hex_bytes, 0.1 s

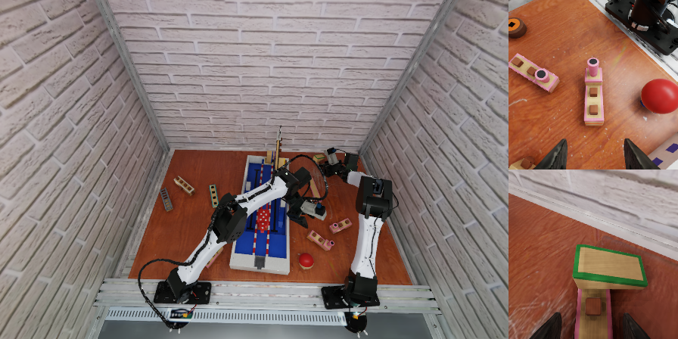R 387 863 737, -42 51 75, 87 1 49, 51. L 227 774 358, 56 71 -43, -61 0 -79, 51. Camera 890, 1 78 63, 100 -1 0

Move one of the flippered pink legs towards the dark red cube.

7F67FD8168008008006F58008008008008008006F9
